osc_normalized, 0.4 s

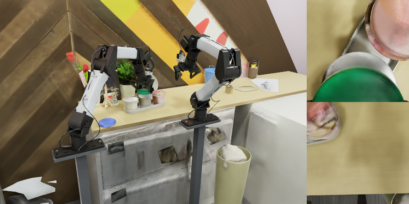R 173 -314 193, 46 -2 -89, -2 -100 1, 91. L 302 -128 111, 23 -30 -93, -80 -60 0, 80. Camera -939 439 555, 83 -42 -36, -45 -89 0

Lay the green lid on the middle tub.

[0.000, 0.000, 0.000, 0.000, 0.000, 0.000, -1.00, 0.022, 0.000, -0.060, 0.004, 0.002, -0.003, -0.31]
